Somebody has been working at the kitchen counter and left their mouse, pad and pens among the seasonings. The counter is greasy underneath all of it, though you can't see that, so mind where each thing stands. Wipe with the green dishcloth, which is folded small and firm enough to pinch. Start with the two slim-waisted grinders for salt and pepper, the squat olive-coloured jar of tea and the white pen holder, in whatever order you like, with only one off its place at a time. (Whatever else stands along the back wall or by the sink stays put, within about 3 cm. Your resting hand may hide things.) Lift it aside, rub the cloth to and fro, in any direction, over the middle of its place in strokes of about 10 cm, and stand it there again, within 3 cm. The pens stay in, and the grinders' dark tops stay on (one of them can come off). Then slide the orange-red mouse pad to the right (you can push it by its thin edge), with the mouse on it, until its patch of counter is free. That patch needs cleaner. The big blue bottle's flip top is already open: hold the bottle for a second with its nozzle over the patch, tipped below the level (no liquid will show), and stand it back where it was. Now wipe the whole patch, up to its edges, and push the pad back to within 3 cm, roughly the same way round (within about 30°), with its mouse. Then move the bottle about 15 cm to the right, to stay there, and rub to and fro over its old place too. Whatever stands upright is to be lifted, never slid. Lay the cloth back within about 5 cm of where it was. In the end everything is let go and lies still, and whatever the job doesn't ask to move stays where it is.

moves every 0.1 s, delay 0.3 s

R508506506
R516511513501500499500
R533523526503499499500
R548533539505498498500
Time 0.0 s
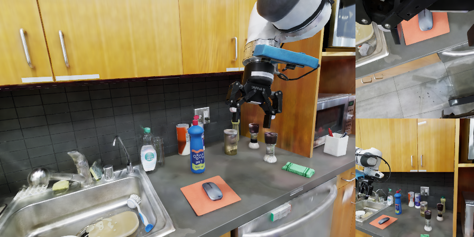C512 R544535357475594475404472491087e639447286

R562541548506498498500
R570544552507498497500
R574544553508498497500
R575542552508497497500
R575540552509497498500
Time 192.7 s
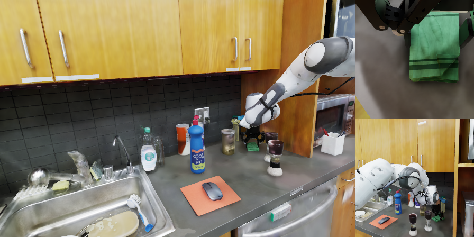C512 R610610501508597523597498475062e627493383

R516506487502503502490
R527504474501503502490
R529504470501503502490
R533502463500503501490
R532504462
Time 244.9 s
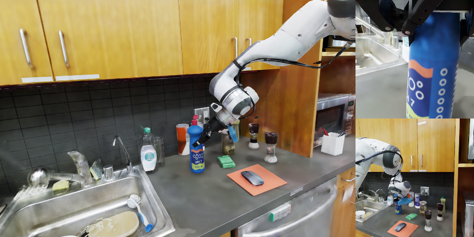C512 R514576445426565516479500402053e616466363

R501501498499500500526
R502503497499500500518
R502503497499500500508
R502503497
R502503497
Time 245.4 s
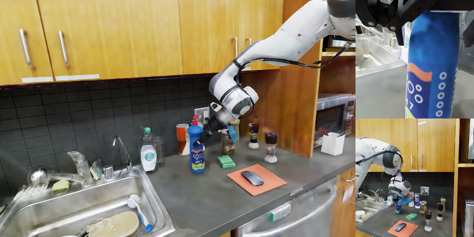C512 R514575445426565517478500402083e616466363

R502503497
R502502498
R502501499
hold
hold
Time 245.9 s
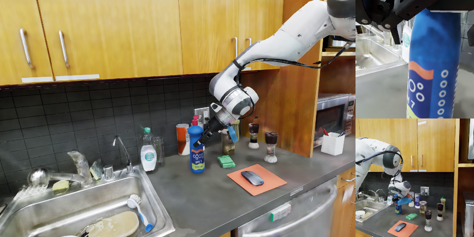C512 R514576445426565516478499402087e616466363

R509495498
R518491497
R533483493
R546475489
R546474488501500497500
R541477487501501495500
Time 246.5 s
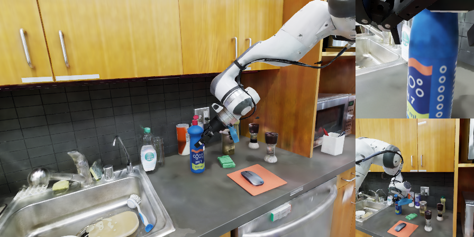C512 R516576445426565516477498403087e617465362

R530485488500503491500
R521492489498506488500
R518499493496508484500
R517503498496511480500
R515505500496512480500
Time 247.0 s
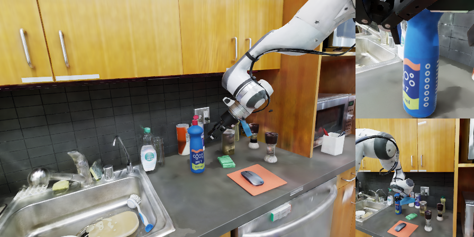C512 R530571444428567519473498404087e620458354

R513504502496513481500
R512504503496514483500
R513504505495515483500
R515505506495516484500
R515506506494517484500
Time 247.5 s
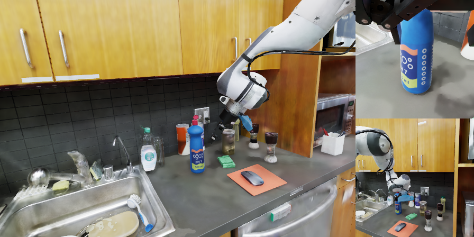C512 R534573443447582520461497408087e615456349

R516509506492521485500
R517511508490525485500
R521516513490531487500
R523522517491537488500
R525529521493542491500
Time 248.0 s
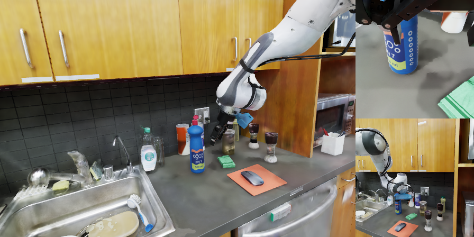C512 R540578444468592522440498420087e609456348

R526534524496545494500
R525534524499545496500
R524532524502543497500
R517525522504534497500
R512519519505526497500
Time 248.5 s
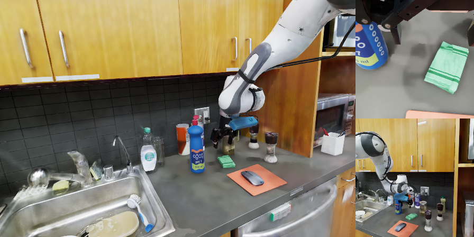C512 R551586448487597521408497460087e603459349

R504510515504515497500
R500504513504508498500
R497499511504502498500
R497498509503500498500
R497498508503499497500
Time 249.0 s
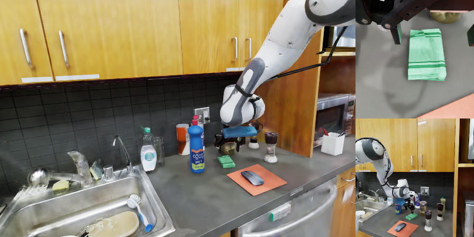C512 R558595452498597524400498499087e596463351

R497499507503499497500
R497499506502499498500
R497501504
R499501503
R501501502
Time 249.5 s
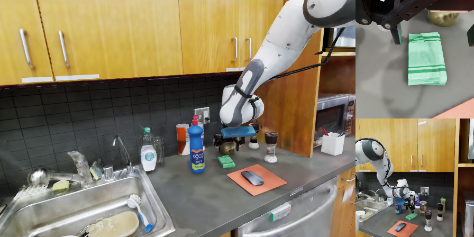C512 R558594454499597526400499501087e595464351

hold
hold
hold
hold
R498507501
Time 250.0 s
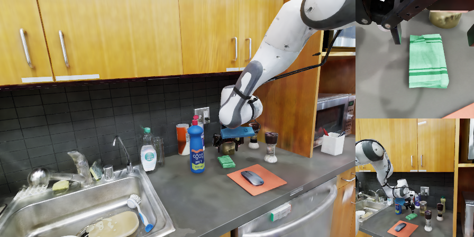C512 R557595455500596527400500500087e594465352

R497514502500499500500
R497529506
R496541510
R496541511
R496537511
R495524509
R495512506
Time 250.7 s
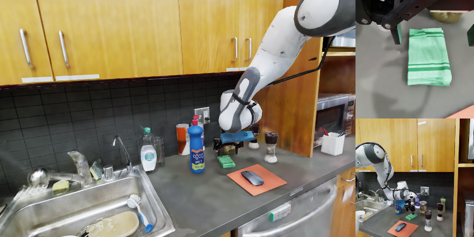C512 R558601456501596528400502499087e592468354

R495504503499500503500
R495500501499500503500
R496500499499500503500
R497501499498500503500
R498501498
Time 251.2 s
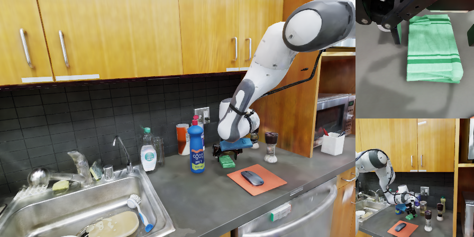C512 R558609458502596528400503499087e588474358

hold
hold
hold
hold
hold
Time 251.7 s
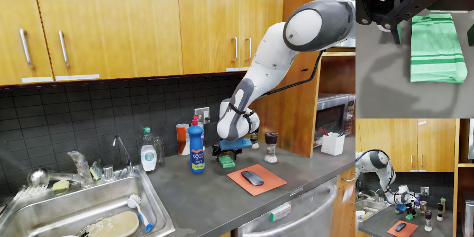C512 R557609458500596527400500500087e589474359

hold
hold
hold
R500499499500501500460
R500499499500501500460
R500499499500501500460
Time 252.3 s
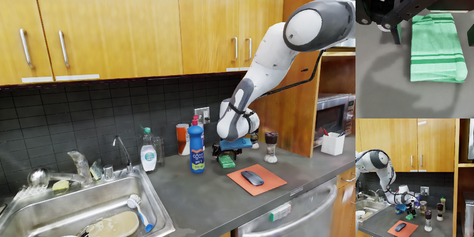C512 R557609458500596527400500499087e589474359

R500499499500500500460
R500499499500500500460
R500499499500500500460
R500499499500500500460
R500499499500500500460
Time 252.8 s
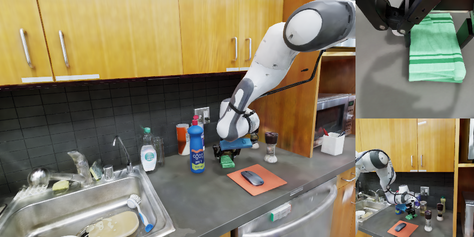C512 R557609458500596527400500499062e589474359

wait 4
R501492499
R501484499
R500478495
R500474491499499499490
R494480475499496498490
R489487460499492498490
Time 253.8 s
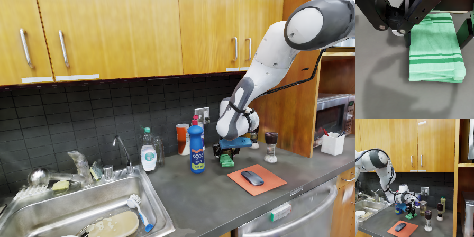C512 R556607459499596528400499499062e590473358

R481494440500488498490
R476498426500484498490
R474498421502482498490
R474497420502482499490
R480497433502485499490
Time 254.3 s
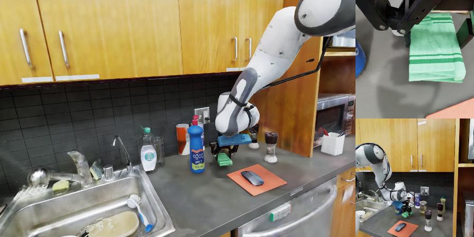C512 R549602448497597526400499492062e590467351

R485498446502488500490
R494506469503493500490
R500514486503496500490
R504519499503499500490
R503521506
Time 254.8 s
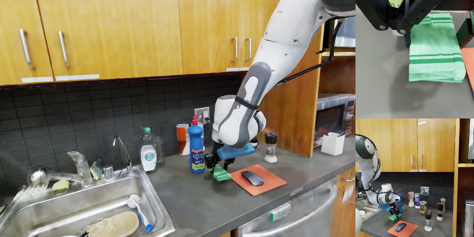C512 R537603420492597524404499473062e589461341

R501517508
R499512509
R498507509
R497504509
R496503509
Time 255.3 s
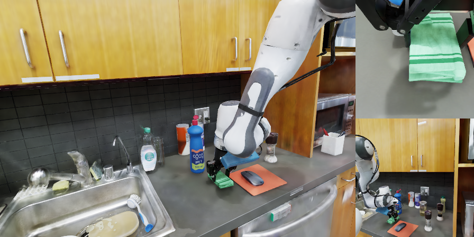C512 R538608416492597524405500470062e587462340

R496503509
R497503508
R497503507
R498503504
R498502502
